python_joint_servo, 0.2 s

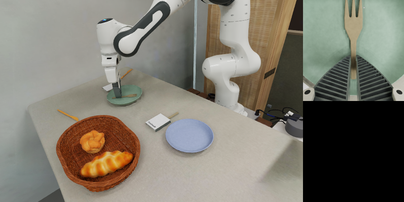R joints 54 -6 -95 -123 -7 127 -136, 413 -373 18, 4 -4 -100, 58 82 -1, 9. Camera 745 412 514, -47 -69 -56, -78 62 -11
arm.servo_j([0.938, -0.103, -1.650, -2.149, -0.129, 2.222, -2.373])
arm.gripper.move(0.009)

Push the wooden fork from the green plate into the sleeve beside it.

arm.servo_j([0.816, -0.097, -1.529, -2.138, -0.110, 2.198, -2.378])
arm.gripper.move(0.004)
